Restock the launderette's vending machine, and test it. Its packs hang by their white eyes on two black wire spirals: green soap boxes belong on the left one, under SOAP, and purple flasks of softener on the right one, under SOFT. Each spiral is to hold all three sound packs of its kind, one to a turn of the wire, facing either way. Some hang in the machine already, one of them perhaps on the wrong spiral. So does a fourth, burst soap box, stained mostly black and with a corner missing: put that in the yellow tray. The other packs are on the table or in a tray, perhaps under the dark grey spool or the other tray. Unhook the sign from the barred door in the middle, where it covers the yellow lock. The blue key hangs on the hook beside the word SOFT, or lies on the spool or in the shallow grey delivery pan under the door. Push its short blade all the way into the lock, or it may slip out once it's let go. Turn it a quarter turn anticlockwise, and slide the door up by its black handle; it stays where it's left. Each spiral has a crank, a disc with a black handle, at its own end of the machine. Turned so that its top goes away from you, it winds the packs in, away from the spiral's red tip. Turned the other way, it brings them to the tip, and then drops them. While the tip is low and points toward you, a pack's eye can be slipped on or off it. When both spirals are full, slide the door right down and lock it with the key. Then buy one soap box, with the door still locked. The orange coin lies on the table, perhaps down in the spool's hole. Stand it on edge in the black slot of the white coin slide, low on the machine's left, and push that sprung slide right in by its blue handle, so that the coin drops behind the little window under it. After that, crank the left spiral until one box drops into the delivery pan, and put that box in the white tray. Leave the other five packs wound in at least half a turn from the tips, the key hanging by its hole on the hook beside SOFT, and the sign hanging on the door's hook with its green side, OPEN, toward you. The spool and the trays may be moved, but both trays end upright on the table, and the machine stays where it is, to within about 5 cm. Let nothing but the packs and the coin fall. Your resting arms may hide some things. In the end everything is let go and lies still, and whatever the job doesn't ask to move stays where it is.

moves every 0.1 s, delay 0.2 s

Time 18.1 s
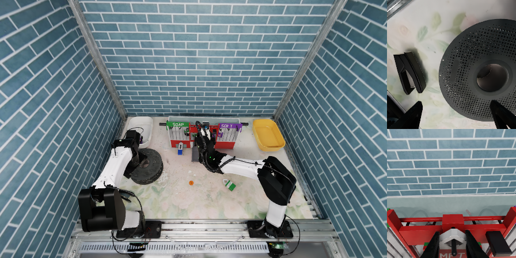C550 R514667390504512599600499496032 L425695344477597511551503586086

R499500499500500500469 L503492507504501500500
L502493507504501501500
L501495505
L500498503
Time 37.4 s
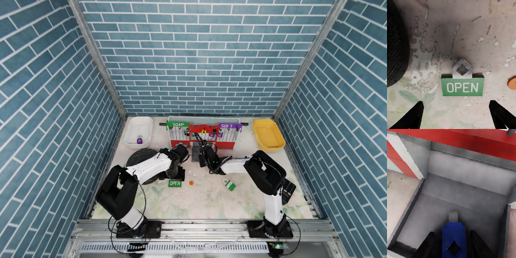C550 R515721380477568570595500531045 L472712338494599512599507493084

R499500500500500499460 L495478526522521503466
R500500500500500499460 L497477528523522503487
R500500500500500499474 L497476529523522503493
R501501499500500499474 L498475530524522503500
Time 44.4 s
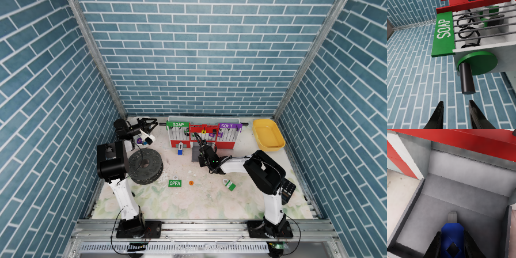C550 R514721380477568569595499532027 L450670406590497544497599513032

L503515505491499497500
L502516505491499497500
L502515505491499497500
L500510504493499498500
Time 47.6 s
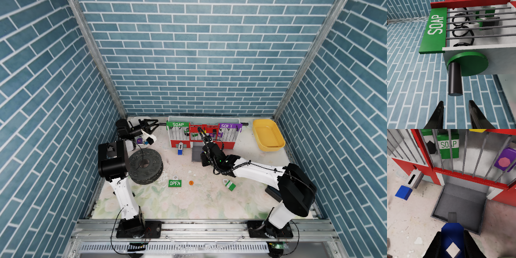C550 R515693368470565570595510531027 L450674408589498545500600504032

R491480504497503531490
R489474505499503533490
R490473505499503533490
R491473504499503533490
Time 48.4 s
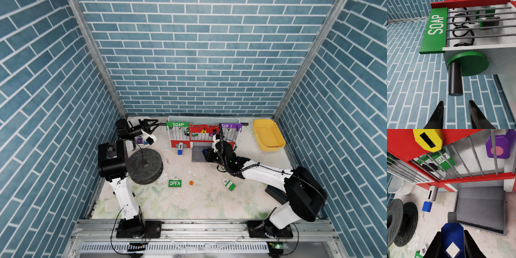C550 R516689370448551568579559516027 L450674408589498545500600504032

R493468504501503533490
R493467504501503533490
R494466504501503533490
R495467505502503533490
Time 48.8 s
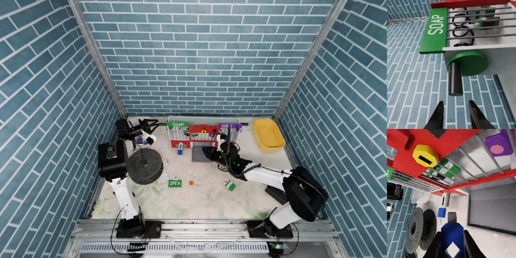C550 R516686371441540570564576510027 L450674408589498545500600504032

R496470504501503532490
R497473504501502531490
R497476504500502531490
R498478503499502531490
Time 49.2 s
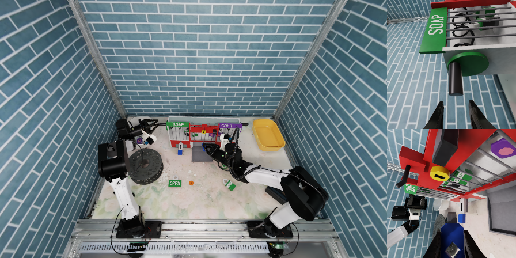C550 R516679373436522573538592506027 L450674408589498545500600504032

R499478502499502531490
R499480508499502528490
R499483513499501525490
R500486511500501519490
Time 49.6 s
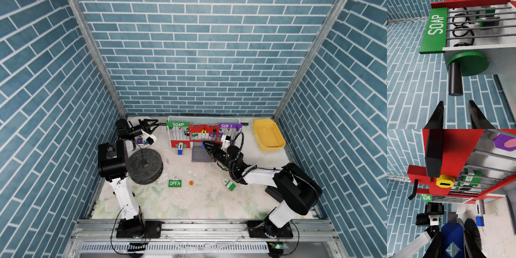C550 R515677375435510575515599500027 L450674408589498545500600504032

R500485512502500513490
R498480511504499510490
R498480512505499507490
R498484511505498505490
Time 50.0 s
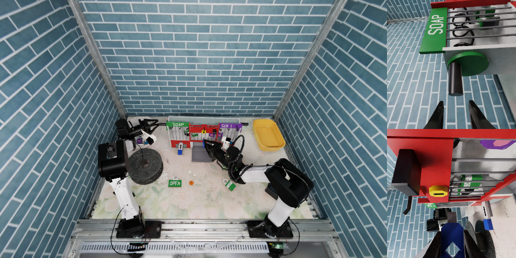C550 R516678379436507576506600496027 L450674408589498545500600504032

R498488510505498504490
R498490510504498503490
R498490510504498503490
R497488507504498503490
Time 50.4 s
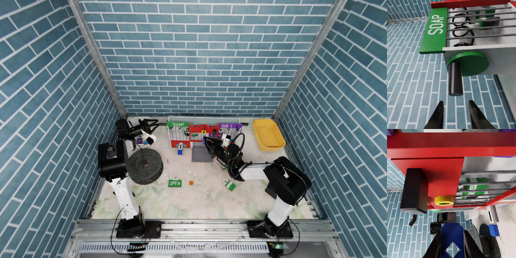C550 R517678382436506577504600496027 L450674408589498545500600504032

R497490504504498503490
R497491501504498502490
R497492501504498502490
R497491501504498502490
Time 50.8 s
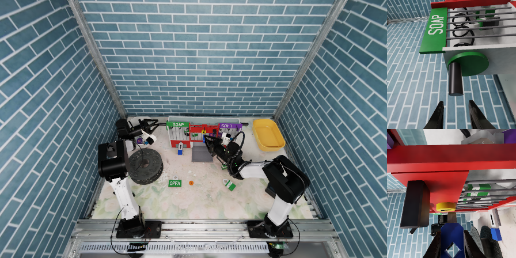C550 R517677383436505577503600496027 L450674408589498545500600504032

R497491501504498502490
R498491501504499502490
R499491501504499502490
R500494500
R500497500
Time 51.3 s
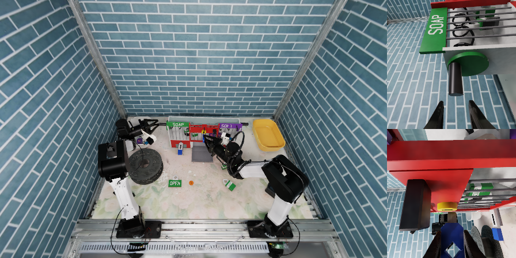C550 R516676384435502576502600499027 L450674408589498545500600504032

hold
hold
hold
hold
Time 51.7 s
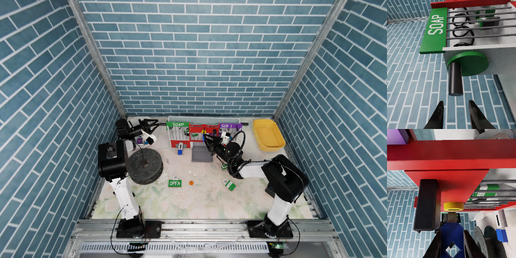C550 R516675384435500576501600500027 L450674408589498545500600504032

R501503500
R502503501498500499490
R502503501
R501503500
R501503500
R500503499
R500503499
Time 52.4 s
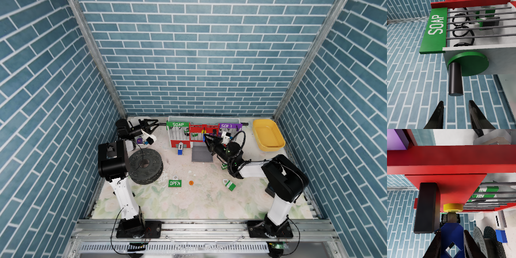C550 R516675384435500576501600500028 L450674408589498545500600504032

R500502499
hold
hold
R500498500
R500497500
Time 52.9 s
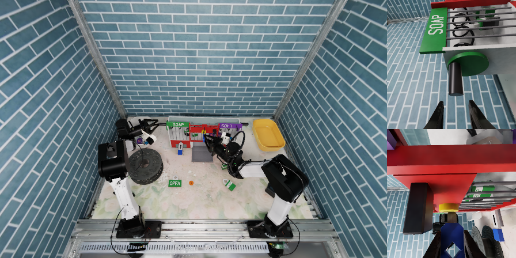C550 R516676384435503576502600498028 L450674408589498545500600504032

R500496500
R500496500
R500496500
R500496500
R500496500
R500496500
R500497500
R500498500
hold
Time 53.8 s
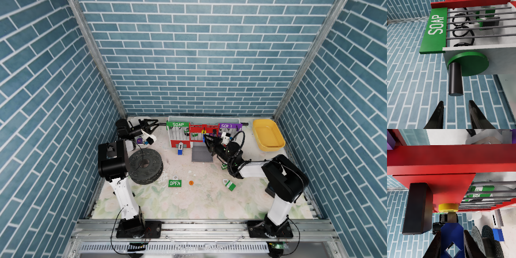C550 R516676384435502576502600498028 L450674408589498545500600504032

hold
hold
R501499500
hold
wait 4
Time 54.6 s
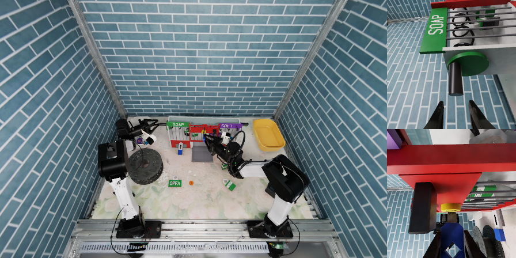C550 R516675384435502576501600499028 L450674408589498545500600504032

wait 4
R500501502
R500501504
R500501504
R499501503
R499502502
R499502502
R499502502
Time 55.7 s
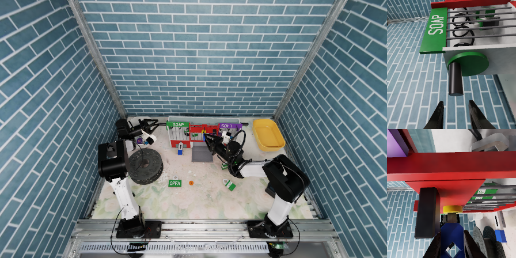C550 R517675384435502576501600499028 L450674408589498545500600504032

R499502502
R499502502
R499502502
R500502502
R500502501
R500502501
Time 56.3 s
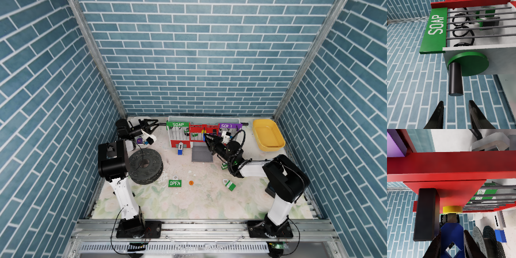C550 R517675385435502576501600499028 L450674408589498545500600504032

R500502501
R500502501
hold
hold
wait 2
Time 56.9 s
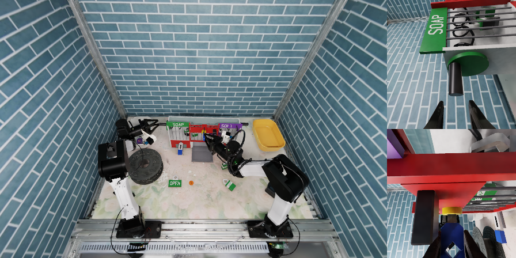C550 R516675385435502576501600499028 L450674408589498545500600504032

R500502503
R500502506
R500502506
R499501506
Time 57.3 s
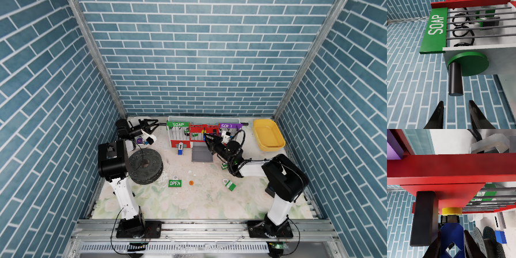C550 R517675386435502576501600499028 L450674408589498545500600504032

R499501506
R499501506
R499501504
R499501503
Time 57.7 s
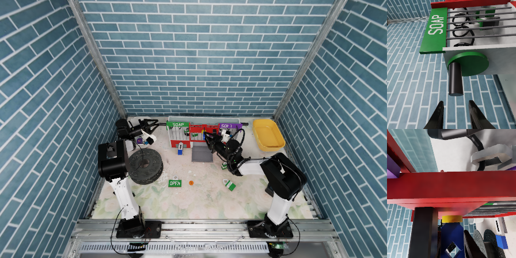C550 R517675388435501576501600499028 L450674408589498545500600504032

R499501503
R499501503
R499501503
R499501503
R499501503
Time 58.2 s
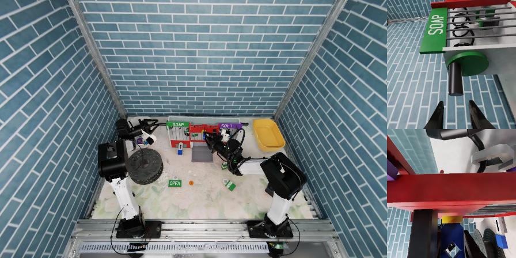C550 R517675388434501575501600499028 L450674408589498545500600504032

R499501503
R499501503499500500525
R499501503499500500525
R499501503499500500522
R500504500
R500505499
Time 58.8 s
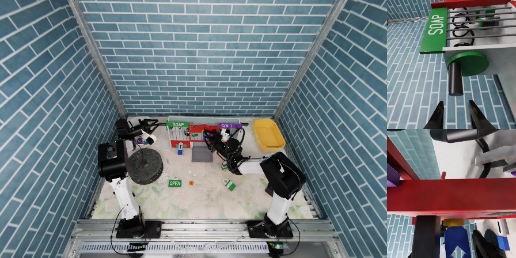C550 R516674389434500575500600500051 L450674408589498545500600504032

R500505499
R504505488499501499500
R509505477
R512507464499503495500
R514499457502505493500
R507490461507507487500
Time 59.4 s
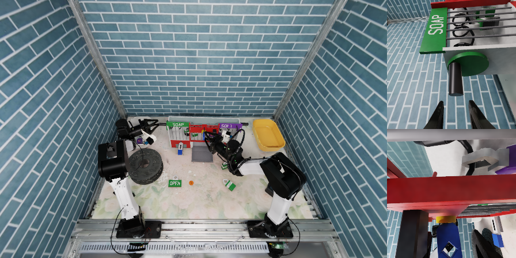C550 R519680385436506576503600495051 L450674408589498545500600504032

R504493467508509481500
R503500474508511477474
R505507476508512474474
R507510480508512472486
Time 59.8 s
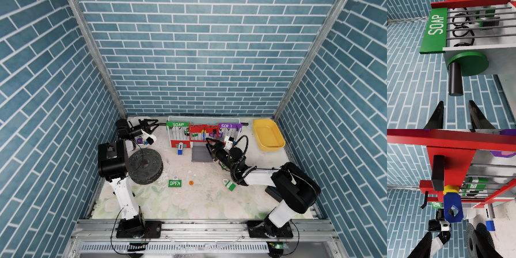C550 R518674373441507581516599503033 L450674408589498545500600504032

R508510483508512472500
R509508488508512472500
R508506491509512472500
R507502496509512473500
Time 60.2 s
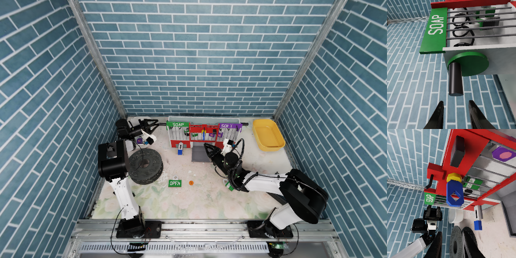C550 R517676368451514586540591508026 L450674408589498545500600504032

R506497500510512474500
R505492504511512475500
R504494505511511474500
R503499505510511473500
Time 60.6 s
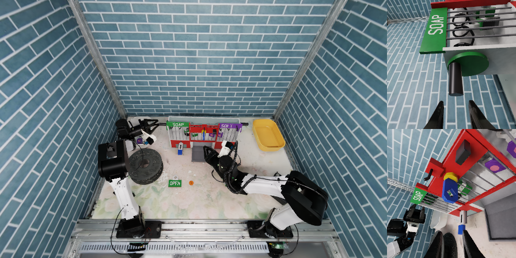C550 R517675368463515592560579511026 L450674408589498545500600504032

R503502504509511473500
R503501504509511473500
R503499504509511474500
R503498504509511474500
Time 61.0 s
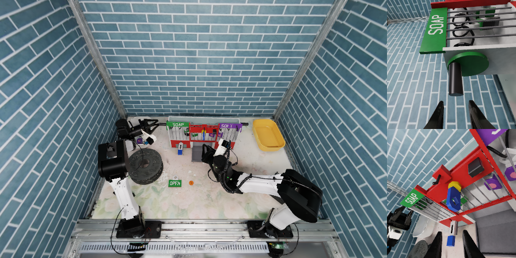C550 R516675369476514596578561511026 L450674408589498545500600504032

R502497503509511475500
R501495501510511476500
R501492499510512477500
R502491497510512477500
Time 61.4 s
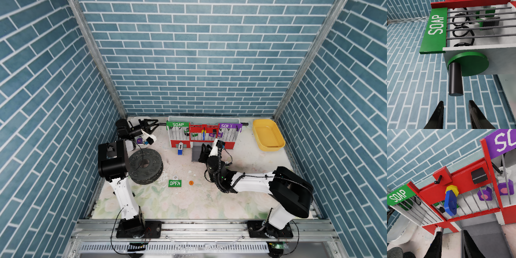C550 R516676371486512598590542507026 L450674408589498545500600504032

R502489496511512478500
R501491495510511478500
R500493494510510477500
R500494497507507482500
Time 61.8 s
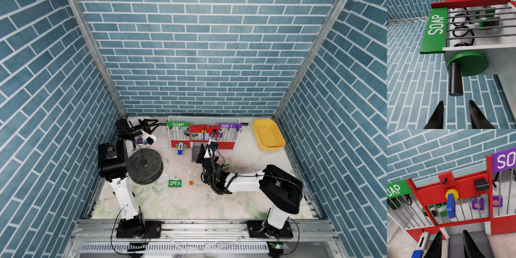C550 R515676370499504600598517501026 L450674408589498545500600504032

R500494501505505487500
R501493504503504492500
R500495506502503494500
R499499506502502494500
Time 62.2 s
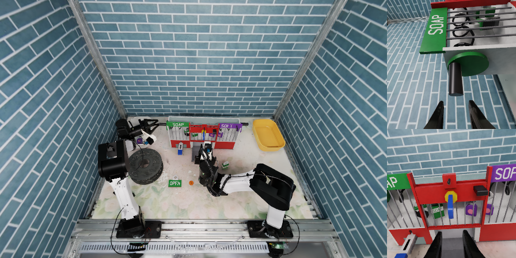C550 R514675371503500600600505497026 L450674408589498545500600504032

R500501506501501495500
R501501504500501496500
R501499502
hold
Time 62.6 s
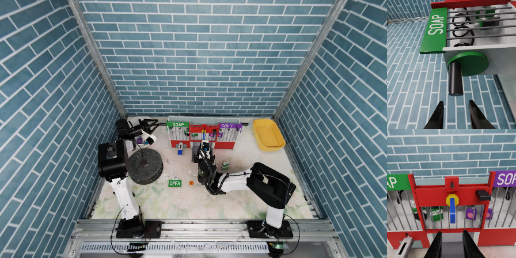C550 R514676372504499600600500496026 L450674408589498545500600504032

hold
hold
R500498507506500501500
R500497515512499503500
R500500519511499502500
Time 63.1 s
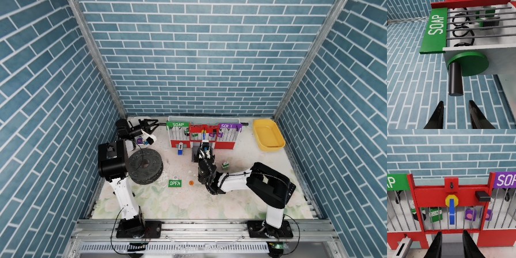C550 R514675373505498600600499495026 L450674408589498545500600504032

R499499517508498500500
R497492512506498500500
R494490508505497501500
R495496507503497500500
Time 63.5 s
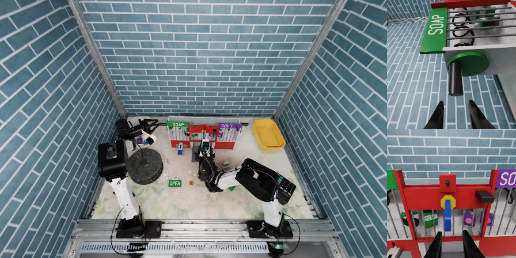C550 R515677379507490599600499493026 L450674408589498545500600504032

R497500508
R497500509
R497499509500498500500
R496500507
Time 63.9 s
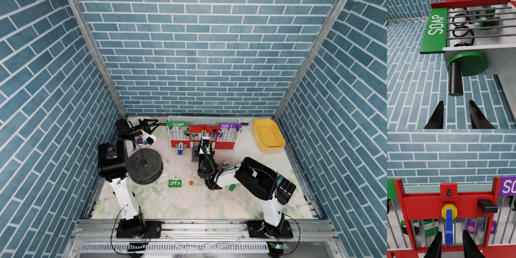C550 R515676382506488599600499493026 L450674408589498545500600504032

R496503504
R495505502499498498500
R495506501
R495506500
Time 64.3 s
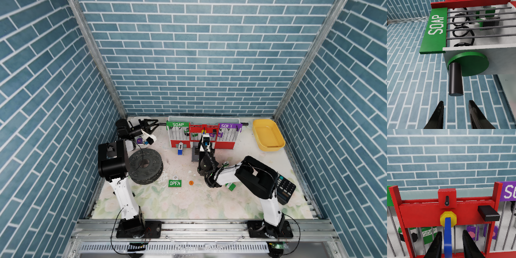C550 R515674383507487599600500493026 L450674408589498545500600504032

R496505500
R496504500
R496504500499498499474
R497504500499498499474
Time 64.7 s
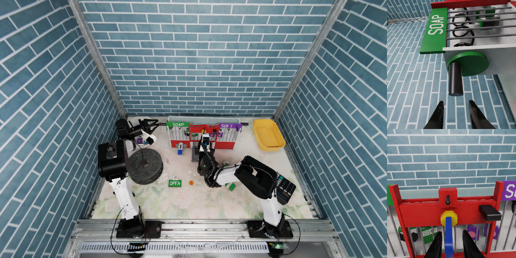C550 R515675384506488599600500494018 L450674408589498545500600504032

R498503500499499499490
R500503499499500499493
R500503500499500499493
R500503500499500499493
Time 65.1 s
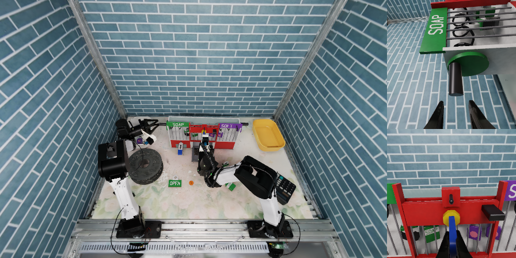C550 R514675384505488599600500495007 L450674408589498545500600504032

R500503500
R500503500
R500503500
R500503500
R500503500
R500503500
R500503500
R500503500
R500503500
R500502500
R500502500
R500502500
R500502500
R500502499
R500503499
R500502500
R500502500
R500502500
R500501500497500495493
R500501501494501491493
R500500501491501488493
R501500502489501485493
R501500501491501480493
R501501501494501476493
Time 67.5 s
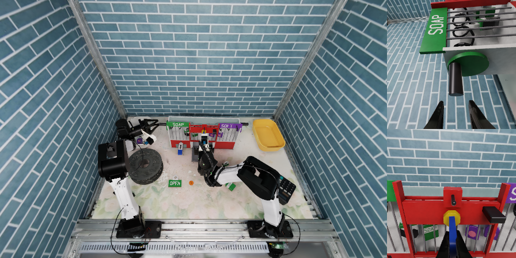C550 R514675384505495600599489495007 L450674408589498545500600504032

R501501501497501473493
R501502501498501470493
R501502501498500468493
R502502501498500468493
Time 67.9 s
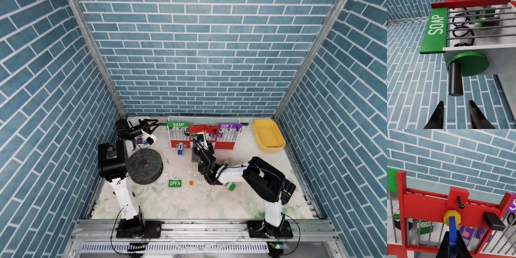C550 R514675384504497600595470495007 L450674408589498545500600504032

R502501501498500468493
R502501501498501467493
R502501501499501467493
R503501501499501467493
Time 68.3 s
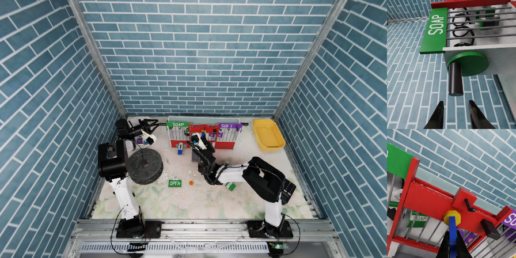C550 R513675384503497600583444496007 L450674408589498545500600504032

R503501501499501468493
R503501500499501468493
R503501500499501468493
R503500501499501468493
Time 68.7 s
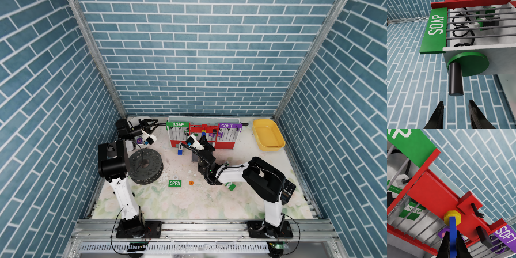C550 R513676384502498600563422497007 L450674408589498545500600504032

R503500501499501469493
R503500501499501469493
R504500501499501469493
R504499500500501469493
